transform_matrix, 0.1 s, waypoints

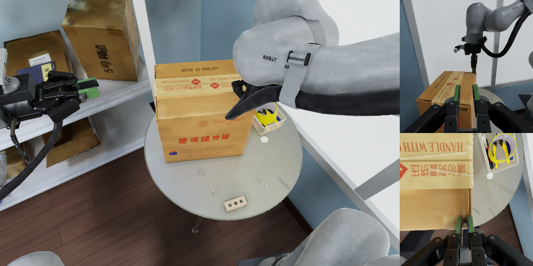R 435 -229 285, 2 0 -100, -4 -100 0, 14. L 432 161 420, 13 -99 0, -99 -13 0, 25. Camera 8 2 838, 54 -11 -84, -18 -98 1
right matrix: 0.999 -0.038 0.016 0.435 -0.038 -0.999 -0.001 -0.229 0.016 0.000 -1.000 0.285; gripper: 0.014
left matrix: -0.002 -0.991 0.134 0.432 0.002 -0.134 -0.991 0.161 1.000 -0.002 0.002 0.420; gripper: 0.025

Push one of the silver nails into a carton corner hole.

right matrix: 0.999 -0.042 0.006 0.425 -0.042 -0.999 0.002 -0.233 0.006 -0.002 -1.000 0.309
left matrix: -0.002 -0.991 0.134 0.432 0.006 -0.134 -0.991 0.161 1.000 -0.002 0.006 0.420
